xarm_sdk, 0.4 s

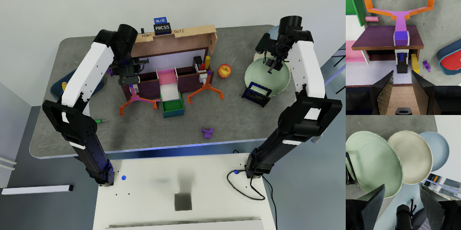R 414 -436 234, 50 -40 -77, 59 -50 63, 56. L 384 189 217, 37 5 -93, -13 99 0, 30. Camera -150 31 819, 47 -1 -88, -5 -100 -1
right.set_servo_cartesian([414.3, -435.5, 234.1, 140.6, -0.7, 50.6])
right.set_gripper_position(539)
left.set_servo_cartesian([383.9, 189.5, 216.8, 179.7, 22.1, -172.6])
left.set_gripper_position(287)

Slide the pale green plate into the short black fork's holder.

right.set_servo_cartesian([417.1, -433.6, 229.7, 141.0, -0.2, 53.9])
right.set_gripper_position(548)
left.set_servo_cartesian([384.1, 189.5, 216.8, 179.8, 22.1, -172.5])
left.set_gripper_position(286)
